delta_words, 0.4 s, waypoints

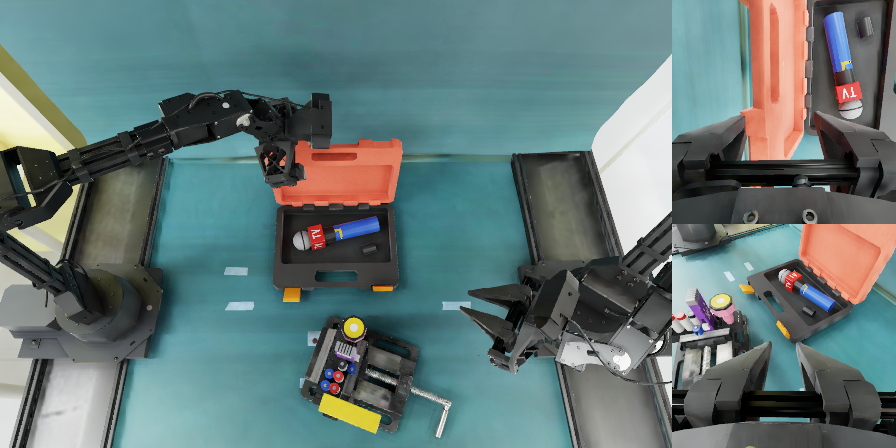R 207 675 173, -76 44 48, 54 -1 84, 24. L -75 673 450, 35 91 21, 1 22 -97, 65. Camera 873, -2 91 42, 100 2 0

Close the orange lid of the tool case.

R right 0 tipaway 0 close 1 L right 1 down 11 near 67 tipaway 5 cw 1 tipleft 1 open 1
